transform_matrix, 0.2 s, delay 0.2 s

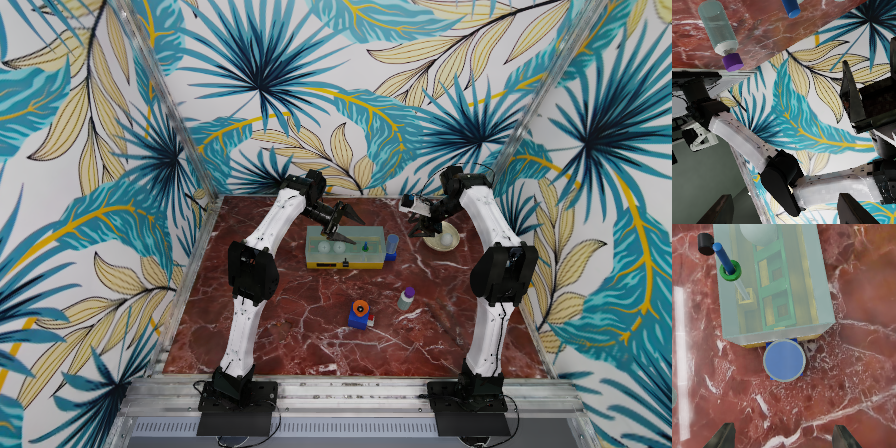R 443 -196 181, 9 55 -83, 99 -17 -1, 55. L 374 -11 246, -28 -89 -37, 82 -42 38, 59. Camera -106 55 889, 62 -1 -78, 0 -100 1
right matrix: 0.141 0.986 0.089 0.443 0.815 -0.166 0.554 -0.196 0.561 -0.006 -0.828 0.181; gripper: 0.055
left matrix: 0.491 0.824 -0.284 0.374 0.195 -0.421 -0.886 -0.011 -0.849 0.379 -0.368 0.246; gripper: 0.059

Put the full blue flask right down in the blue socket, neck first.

done
